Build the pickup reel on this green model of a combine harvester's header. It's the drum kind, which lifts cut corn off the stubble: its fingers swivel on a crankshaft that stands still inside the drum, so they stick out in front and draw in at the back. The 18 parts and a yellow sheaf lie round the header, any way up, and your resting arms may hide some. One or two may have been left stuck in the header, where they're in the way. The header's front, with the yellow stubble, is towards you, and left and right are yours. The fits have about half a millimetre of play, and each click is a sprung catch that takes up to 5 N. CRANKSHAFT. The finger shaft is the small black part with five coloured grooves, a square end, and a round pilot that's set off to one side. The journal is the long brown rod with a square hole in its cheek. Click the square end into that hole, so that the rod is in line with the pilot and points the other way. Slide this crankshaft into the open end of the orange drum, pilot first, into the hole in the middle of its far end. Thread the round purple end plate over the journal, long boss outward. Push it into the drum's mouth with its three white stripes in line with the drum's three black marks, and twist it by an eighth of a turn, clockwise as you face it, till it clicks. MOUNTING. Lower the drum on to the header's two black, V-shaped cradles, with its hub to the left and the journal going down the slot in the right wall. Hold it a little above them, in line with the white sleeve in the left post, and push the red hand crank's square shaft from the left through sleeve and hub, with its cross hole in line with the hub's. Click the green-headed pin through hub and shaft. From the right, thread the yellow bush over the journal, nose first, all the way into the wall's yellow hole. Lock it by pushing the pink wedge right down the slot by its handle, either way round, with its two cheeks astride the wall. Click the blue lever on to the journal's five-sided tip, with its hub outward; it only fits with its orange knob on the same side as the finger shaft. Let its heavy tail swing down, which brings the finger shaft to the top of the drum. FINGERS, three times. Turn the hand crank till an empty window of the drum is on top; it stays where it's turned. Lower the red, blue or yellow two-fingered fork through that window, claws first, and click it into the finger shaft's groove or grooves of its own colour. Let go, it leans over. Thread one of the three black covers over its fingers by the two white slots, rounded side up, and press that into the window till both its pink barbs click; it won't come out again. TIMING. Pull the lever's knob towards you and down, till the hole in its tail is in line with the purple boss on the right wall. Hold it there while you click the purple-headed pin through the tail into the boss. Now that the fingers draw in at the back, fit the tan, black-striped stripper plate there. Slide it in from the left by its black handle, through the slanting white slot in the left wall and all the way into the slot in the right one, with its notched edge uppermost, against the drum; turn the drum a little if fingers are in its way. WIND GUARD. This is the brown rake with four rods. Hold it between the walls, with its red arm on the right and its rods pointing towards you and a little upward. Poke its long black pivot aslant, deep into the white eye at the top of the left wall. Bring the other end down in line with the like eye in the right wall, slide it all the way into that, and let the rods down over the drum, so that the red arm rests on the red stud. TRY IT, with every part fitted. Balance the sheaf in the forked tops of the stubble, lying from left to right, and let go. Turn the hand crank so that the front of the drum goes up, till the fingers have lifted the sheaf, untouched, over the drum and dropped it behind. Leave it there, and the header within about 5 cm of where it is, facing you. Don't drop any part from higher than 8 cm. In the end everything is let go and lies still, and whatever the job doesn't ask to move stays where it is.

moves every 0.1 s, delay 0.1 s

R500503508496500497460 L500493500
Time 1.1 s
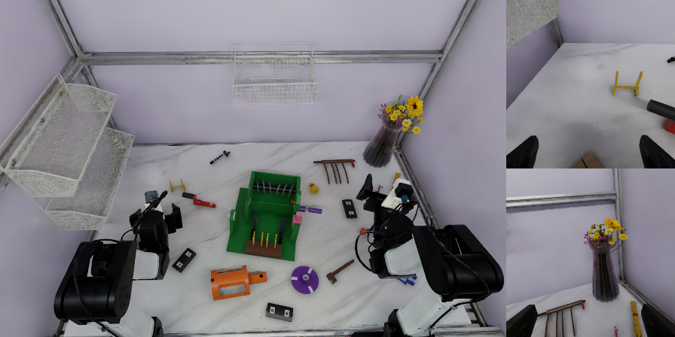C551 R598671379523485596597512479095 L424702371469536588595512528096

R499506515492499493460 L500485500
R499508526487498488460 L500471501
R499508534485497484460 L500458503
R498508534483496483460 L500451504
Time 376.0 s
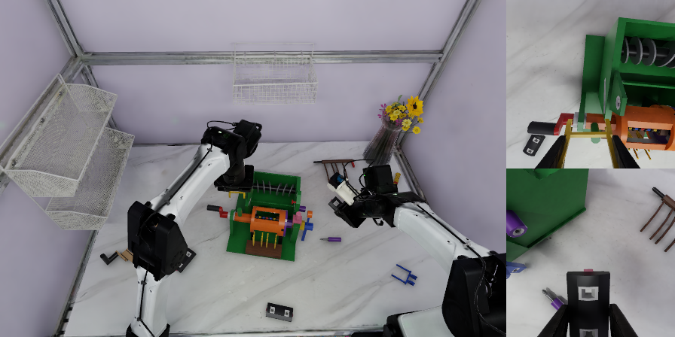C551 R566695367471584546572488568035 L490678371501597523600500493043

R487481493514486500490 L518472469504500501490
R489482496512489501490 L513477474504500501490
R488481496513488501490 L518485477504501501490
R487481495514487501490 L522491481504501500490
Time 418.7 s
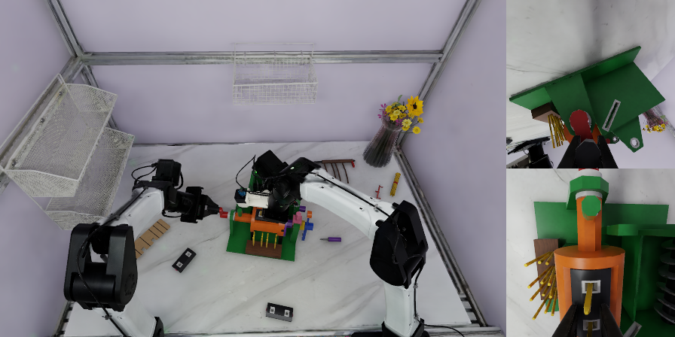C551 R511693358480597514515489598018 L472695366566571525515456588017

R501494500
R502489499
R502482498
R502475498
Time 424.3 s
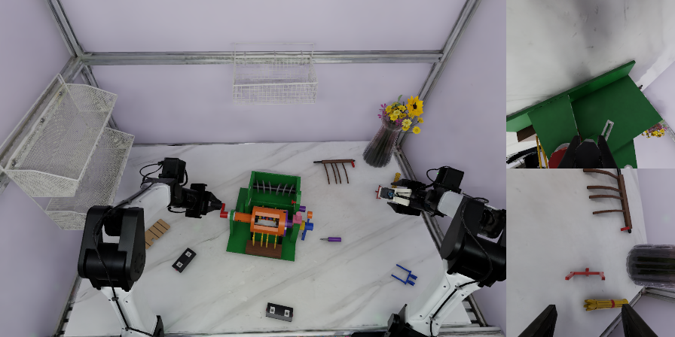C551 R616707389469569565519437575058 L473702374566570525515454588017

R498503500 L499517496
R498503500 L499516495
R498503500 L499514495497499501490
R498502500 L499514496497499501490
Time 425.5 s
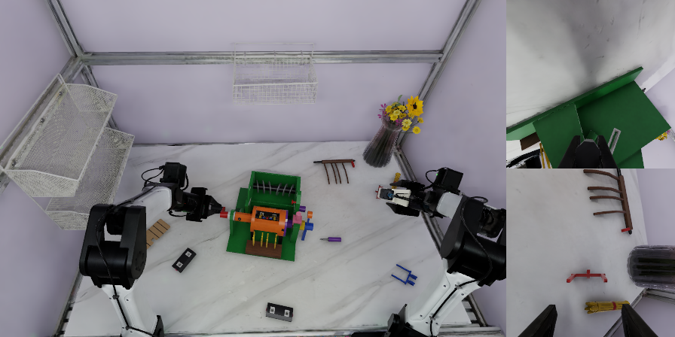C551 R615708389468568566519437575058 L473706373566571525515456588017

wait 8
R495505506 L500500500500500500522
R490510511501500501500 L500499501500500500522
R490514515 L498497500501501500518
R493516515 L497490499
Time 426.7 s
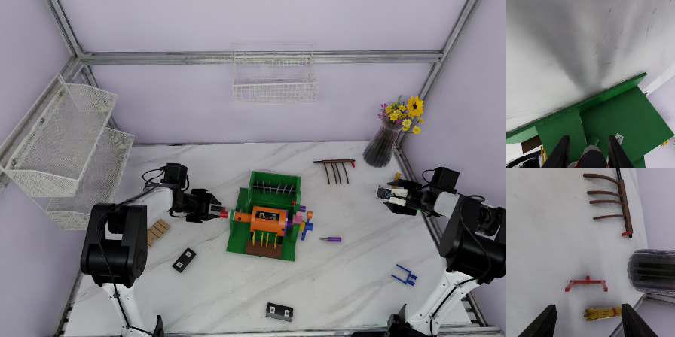C551 R612710392466568565519437575058 L472708373564573524515458589037

R499513514 L493483498503502498500
R502508513501502498500 L490479497503502498500
R503505512501502497500 L490476497504502498500
R505501511502503497500 L490472499505502498500
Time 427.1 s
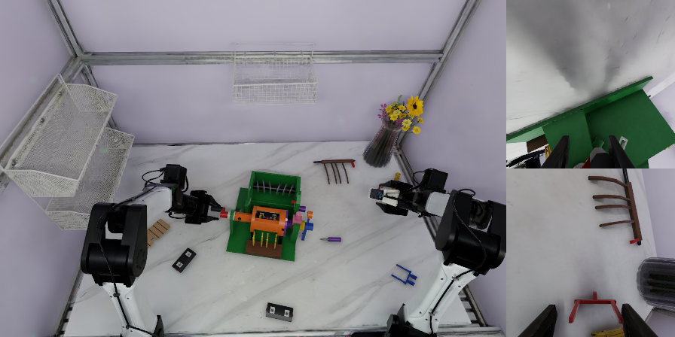C551 R609715394464568564519438576058 L471709372564574522514460591037

R506499510502503497500 L491469499506503498500
R507499509502503497500 L492468499506503498500
R507500508501502497500 L492468498506503497500
R506501507501502497500 L492469498506503497500
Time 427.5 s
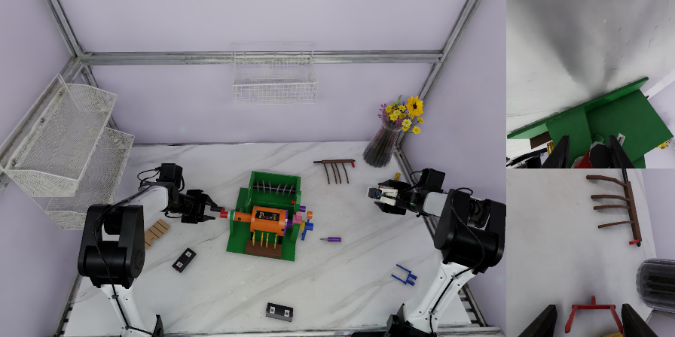C551 R609715395465567565520437575058 L469707371563574523515460590037

R506501507501502497500 L493469498506503497500
R506499508501502497500 L495471499506503497500
R507498507501502497500 L498473500506503497500
R507498507501502497500 L499474500506503497500
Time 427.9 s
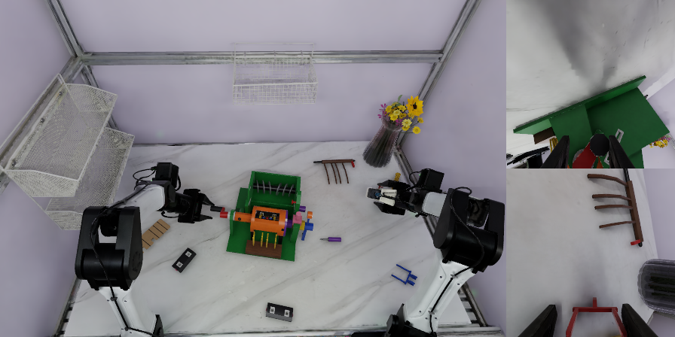C551 R608716395465567565520437576058 L467706371563574522515460590037

R507498507501502497500 L499474500506503497500
R508497507501502497500 L499474500506502497500
R507497506501502498500 L500474500506502497500
R505497504 L500477501505502497500
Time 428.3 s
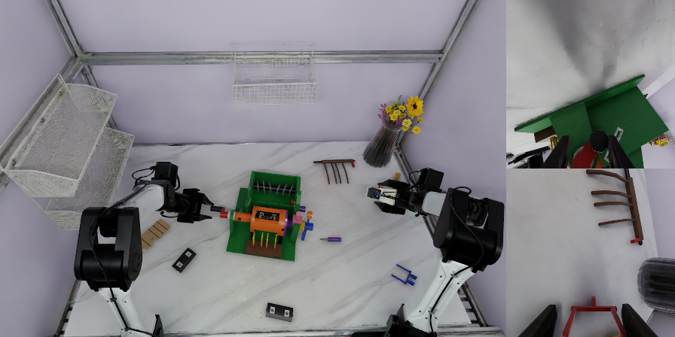C551 R609716396466568565519437575058 L467704370563574523515460590037

R503499502 L502484503505502497500
L502492505503502498500
L501498503
L500500503
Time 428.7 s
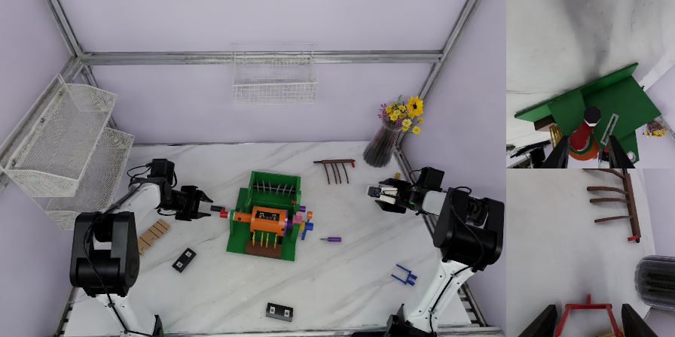C551 R610715397468568566519437575058 L467699370566572523516456589037

L500501502
L500503502
L500503502
L500503502
L500503501
L500502501
L500503501
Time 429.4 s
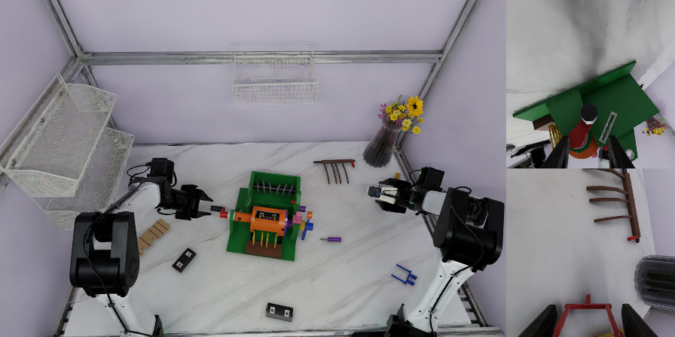C551 R610715397468568566519436575058 L467698370566571524516456588037

L500503501
L500503500
L500503500
L500502500
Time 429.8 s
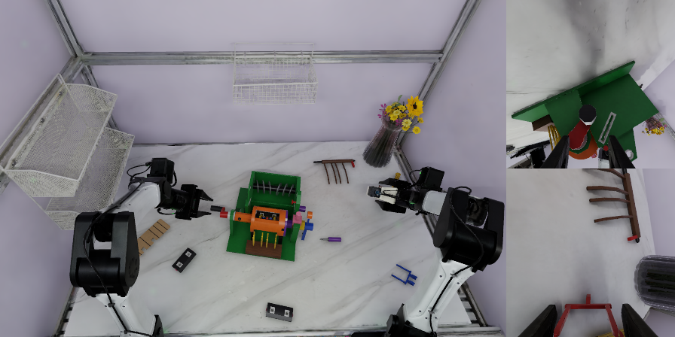C551 R610715397468568566519436575058 L467699370566571524516455588037

hold
hold
hold
hold
R499500500500500500460
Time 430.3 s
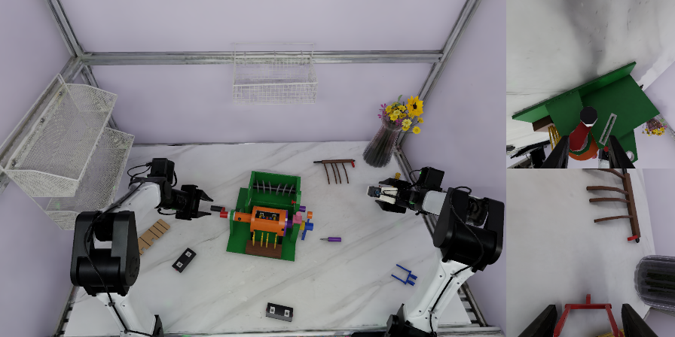C551 R610715397468568566519436575058 L467699370566571524516456588037

R499500500500500500460
R500500500500500500460
R500500500500500500460
R500500500500500500460
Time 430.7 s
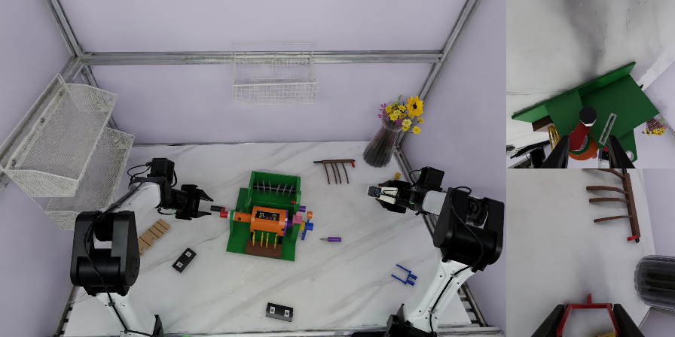C551 R610715397468568566520436575043 L467699371566571524516455588037

hold
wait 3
R500492498 L498499496503503503514
R501485497 L496497493506506506514
R495475498498501502490 L494494489510511510508
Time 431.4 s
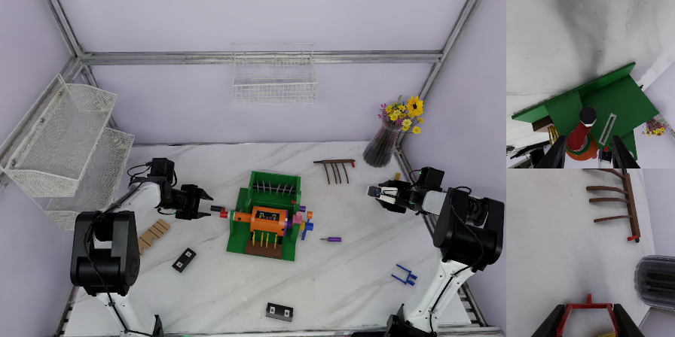C551 R610715397468568566520437575043 L467699370565572524517455588047

R489465500496502503490 L492491485514515512500
R477462505492506506490 L491487482516517514500
R466464508489509508490 L491486481516518514500
R466475506487509509490 L492491482513515512500
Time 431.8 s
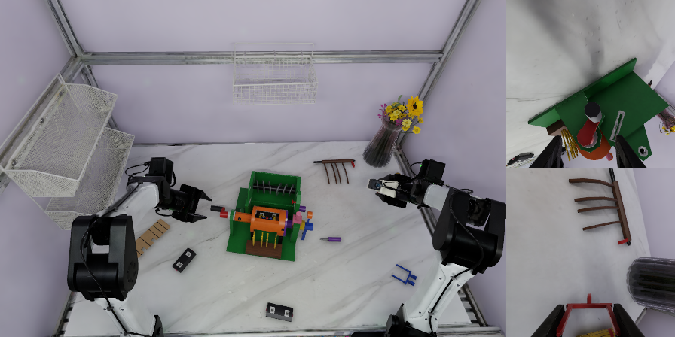C551 R605707400467569564525441577043 L464696368560576525534448578051

R466481501485511509490 L492495481511515512500
R468482498483514509490 L492497480510516512500
R471482498484514508490 L493495481510515511500
R467479497485514507490 L493494481511516511500
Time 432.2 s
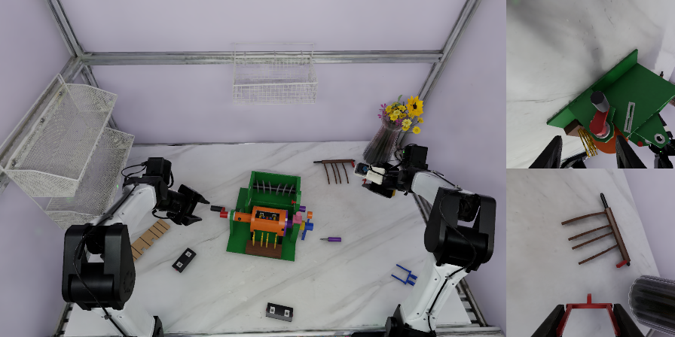C551 R593702403465575557536455582043 L463695364555580524549445568051

R465478495485514507490 L492494480511516512500
R468479493485515506490 L492495481510516511500
R467476490485515505490 L492496481509516511500
R467475488485516505490 L492498481509516512500
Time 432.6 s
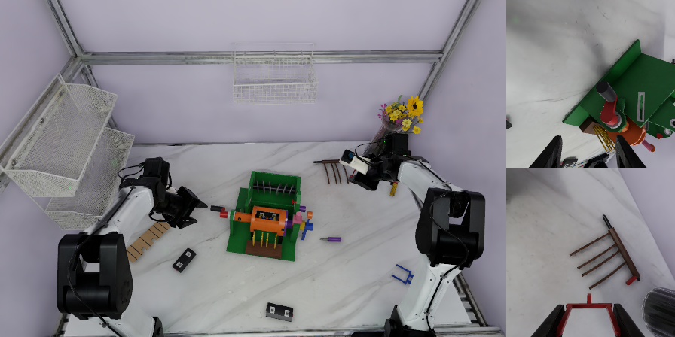C551 R581697404466580550547468582043 L461693361551583524562445556051

R467475486486516504490 L492499480509516512500
R466474484486517504490 L492499479509516512500
R467473481487518503490 L492498480509517511500
R468472480487518503490 L493499481509518511500
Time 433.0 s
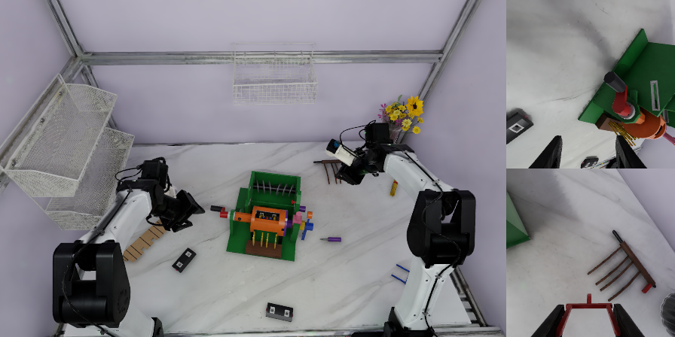C551 R570692402468584544557480580043 L459693357546585524573448545051

R469471477488518502490 L493500481509518511500
R471469475489518501490 L492502480508518512500
R472470473489519501490 L492502480508518512500
R474469470490519500490 L492502481508518512500
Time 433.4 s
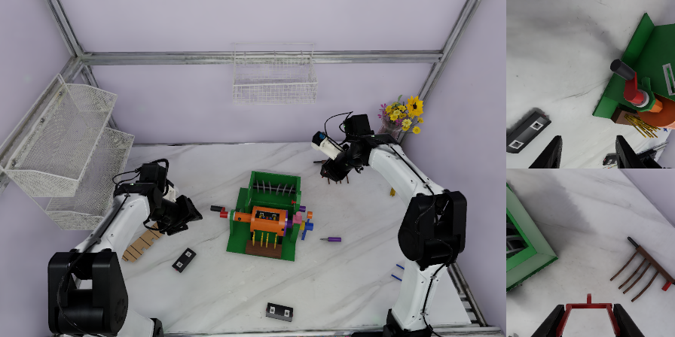C551 R556685397472588538570492571043 L457693353541588523584454528051

R475468469491519500490 L492503481508518511500
R477468468491519499490 L493504481508518511500
R480467465493519499490 L493504481507519511500
R482468464494520498490 L492505482507519511500
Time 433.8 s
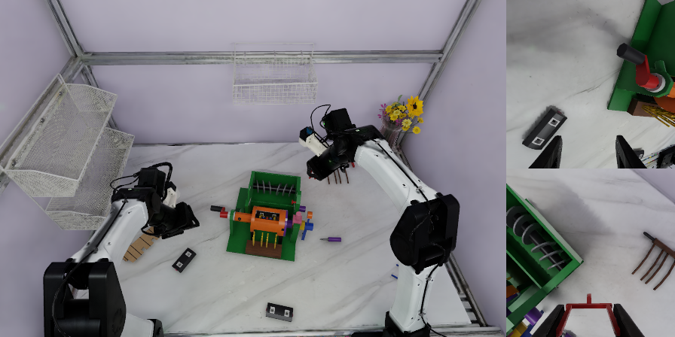C551 R546678391476591535578497562043 L455694349536590523591460514051

R484471462493520498490 L493505483507519511500
R487468461495520498490 L492506481506519511500
R489466461497520498490 L492506482506519512500
R492470461497519497490 L492506482506519511500
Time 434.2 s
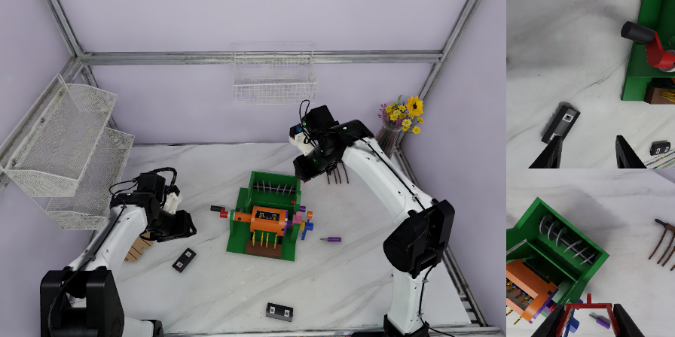C551 R535670381481593532588501548043 L452696345530593522595470496051

R492471459498521497490 L492508481506521512500
R491470459499523497490 L491510480506523513500
R496477467500520497490 L493508483505519511500
R494488472501522497490 L492508482505521511500
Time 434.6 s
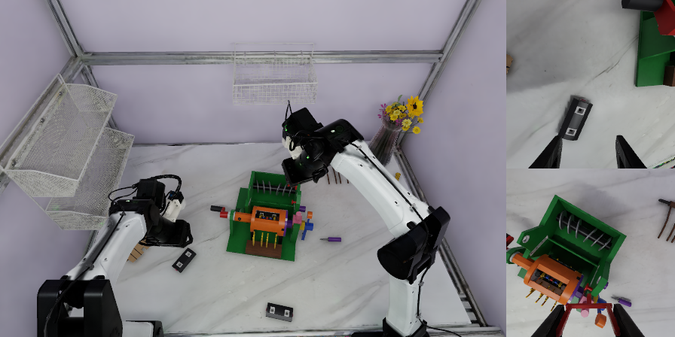C551 R528664371486593533594502535043 L450699341525595521596479480051

R492501478501525497490 L491509481506523512500
R487513484503526497490 L490511480505524513500
R480522490504526498490 L490511481505524513500
R484527498505523497490 L492508485505521511500
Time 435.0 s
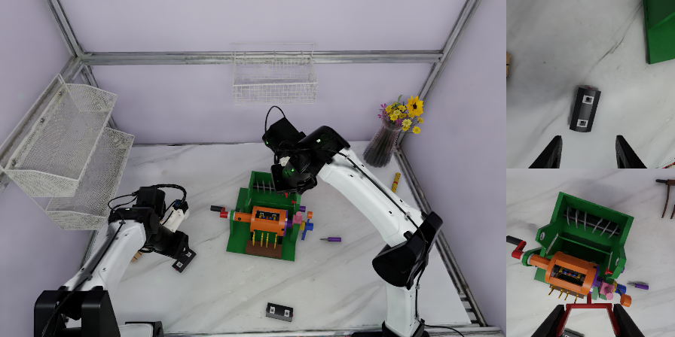C551 R520664362493593536599502514043 L447702335518596519591491460051

R485532503506523498490 L494510489504517509500
R485533504508522498490 L496512492504514507500
R485529503509519499490 L498513495503512506500
R489527504508515499490 L500513498503509504500
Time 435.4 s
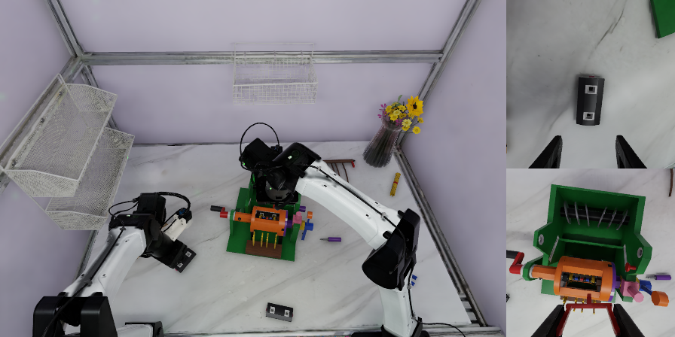C551 R514673361500593538600502497043 L446705332514597518586496449051

R495524505507511499490 L501510501504507502500
R500520506506509498490 L501510502503505501500
R503518505506506498490 L501509500502504501500
R503514504505504497490 L501507500502503501500
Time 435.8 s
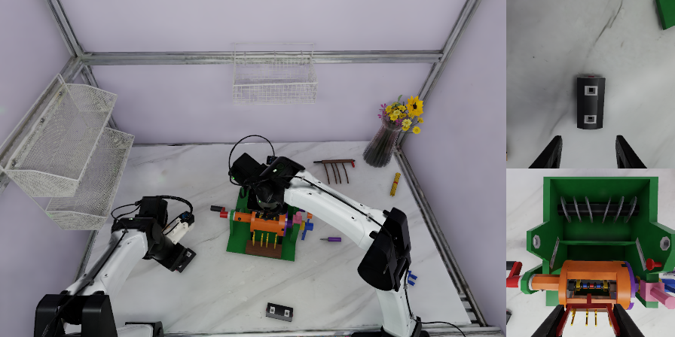C551 R510682362502591541599504486043 L446707332513597519584499445051

R505513503504502496490 L501505499502503501500
R505507503505501497490 L501504498
R505508502504501496490 L501504498
R507508501504501496490 L501504497
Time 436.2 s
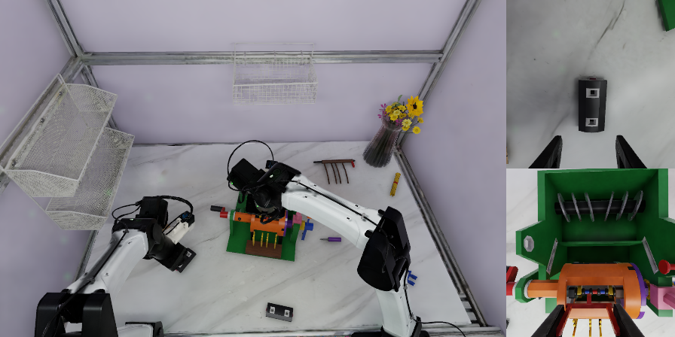C551 R510687362503591541599504485043 L446708332513597519583500445051

R506505502504500497490 L501502498
R507504501504500496490
R507500501504500496490 L500498501
R507496500504500496490
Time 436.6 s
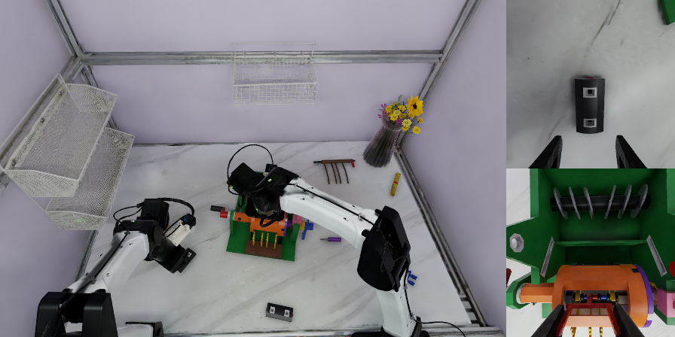C551 R510689362502591542599505484043 L446709332513597519582500443051

R508496500503500496490
R508497499503500496490
R508496499503500496490
R508496499503500496490
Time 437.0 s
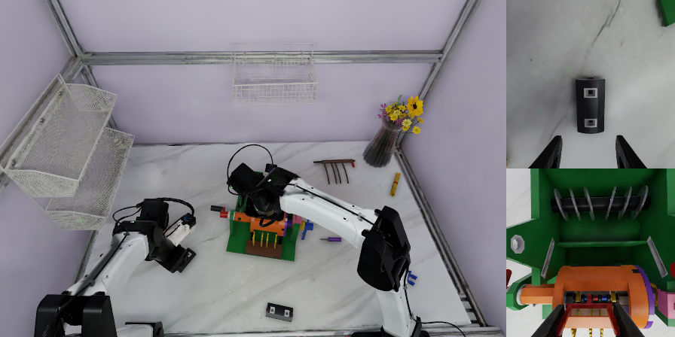C551 R510689362503591542599504484043 L446709332513597520582501443051

R507495499502500497490
R507495499
R505496499
R504496500
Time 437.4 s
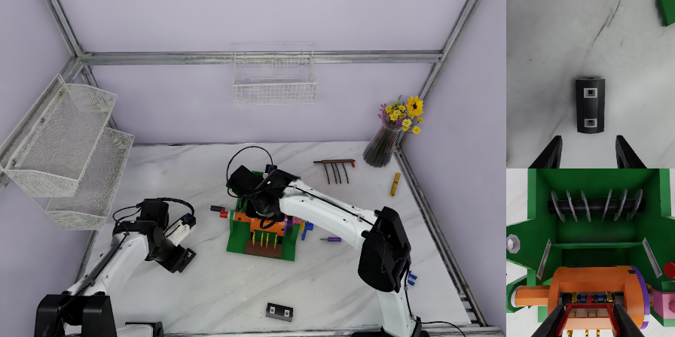C551 R511689362506590544599502484043 L446709332513597520582501443051

R502497500
R500498500
hold
hold
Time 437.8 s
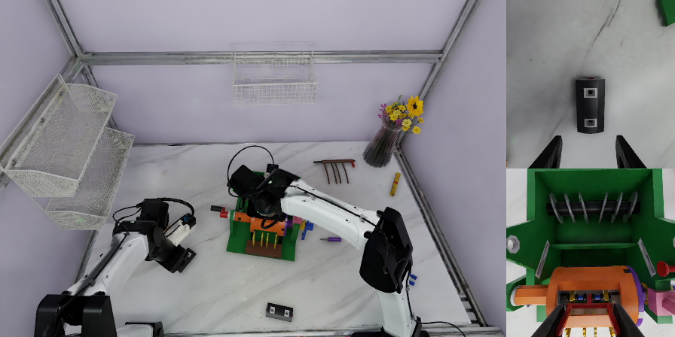C551 R512688362506589545599501484043 L446709332513597520582501443051

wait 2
R498500498 L504508502
R497500496501499501490 L506515504
R497500496 L506515505
R498502498 L505516507
R497502500 L503514508
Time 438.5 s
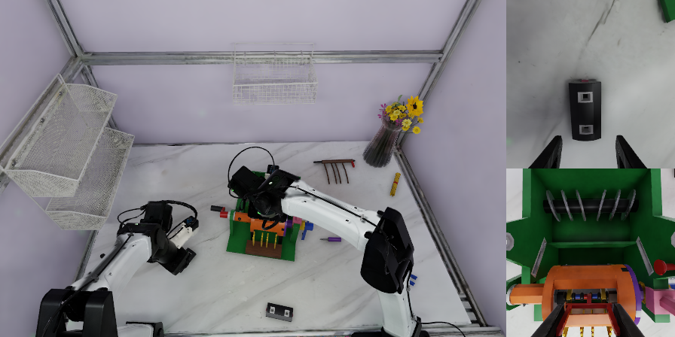C551 R512689361507590544599500485043 L447712332513597519581501442051

R497503501501500501490 L503514507
R497503501 L502513506
R496503501 L502512506
R496503502 L502511506
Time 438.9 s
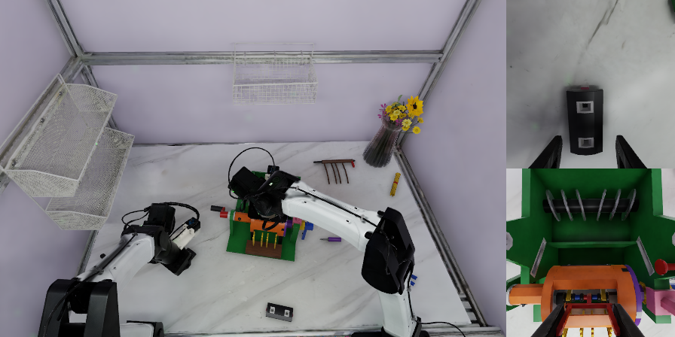C551 R512689361506589545599501485043 L448716333513597520581501442051

R496503502 L502509505
R496503502 L502509505
R496503502 L502510504
R496503502 L501509503
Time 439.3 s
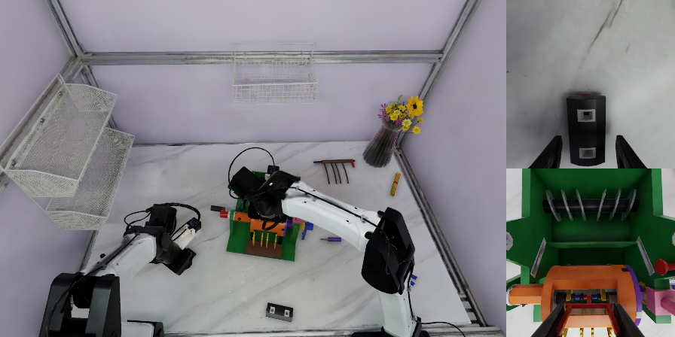C551 R512689361506589545599501485043 L448718334513597521581501442051

R496503501 L501507502
R497504501 L501504503
R498504500 L501504502
R499504500 L501504501
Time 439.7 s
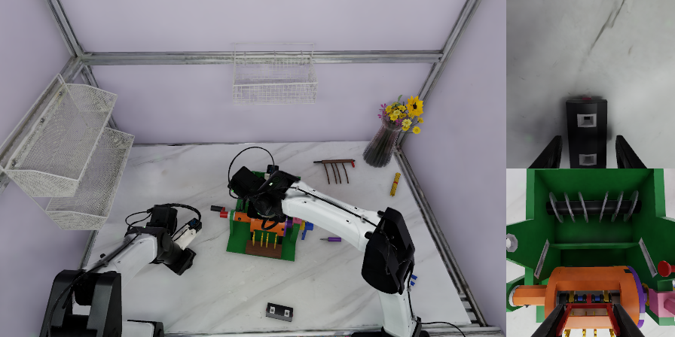C551 R512689362505589545599502485043 L448718334513597521582501442051

R499504499 L501504501
R500504499 L500503500
R500504499
R500504499
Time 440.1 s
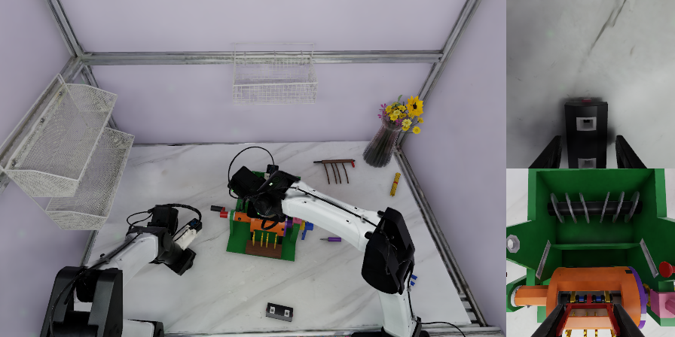C551 R511689362505589546599503485043 L449719334513597520582501443051

R500504499
R500503499
R500503499
hold
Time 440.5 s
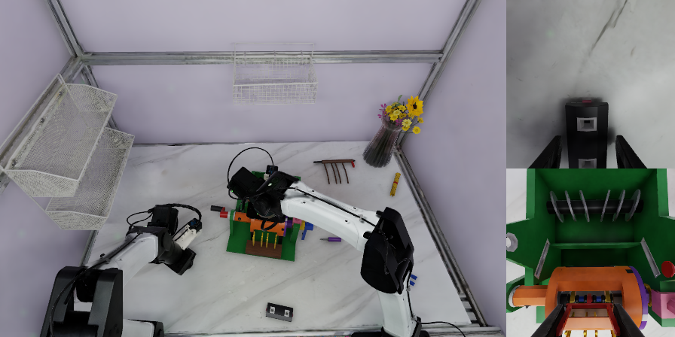C551 R511690362505589545599502485043 L449719334513597520582501443051

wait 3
R501503500 L500501500
R501505499499500499490
R501505499 L500501500500500500460
R501504499 L500500500500500500460
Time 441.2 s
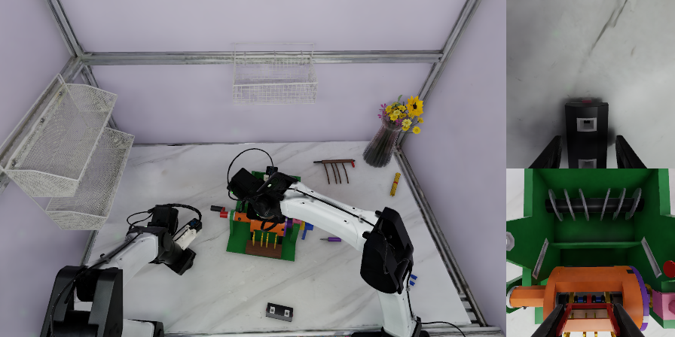C551 R511690362506589545599501485043 L449720334513597520582501443035

R501505499 L500500500500500500466
R501507499 L500500500500500500465
R501508499 L500500500500500500465
R501509499
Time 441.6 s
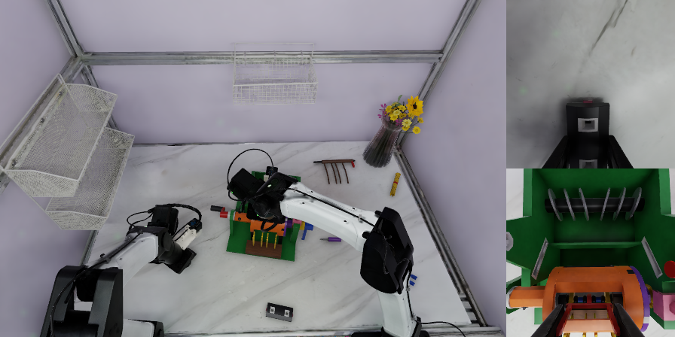C551 R511691362506589545599501485043 L449720334513597520582501443035

R500508498
R500508496497500500490
R500510494495499500490
R501512492493499500490
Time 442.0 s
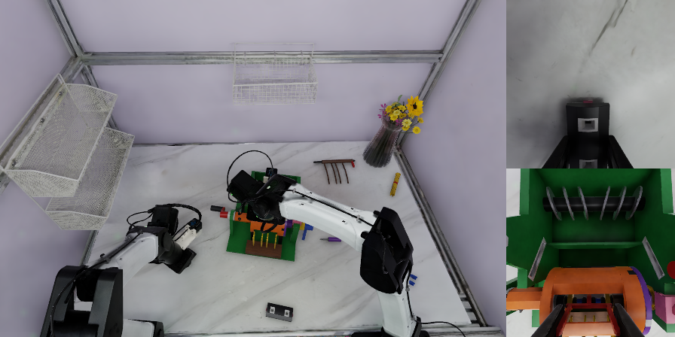C551 R511692362506589546599501485043 L449720334513597520582501443035

R501513492493499500490
R501513492493499500490
R501513492493499500490
R501512492494499500490
R501512492494499499490
R501512492494499499490
R501512492494499499490
R501512493494499500490
R500512493494499500490
R500507495496499500490
R500502497498500500490
R500497498499500501490
R499493500501500501490
R499494499504500501490
R499495497507500500490
R499497495514500499490
R499498494519501498490
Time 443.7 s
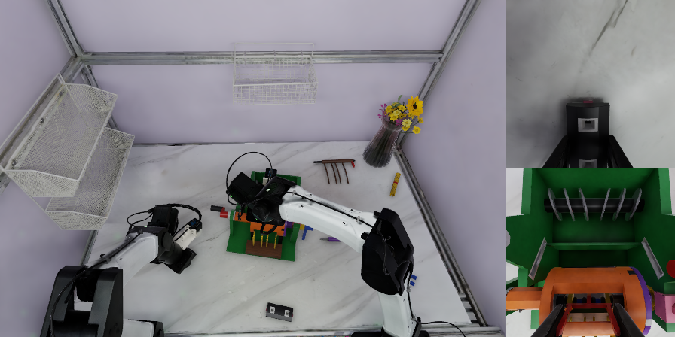C551 R511692361507586551599500486043 L449720334513597520582501443035

R499499496518501498490
R499499498515502499490
R500499500509502500490
R501499500504501502490
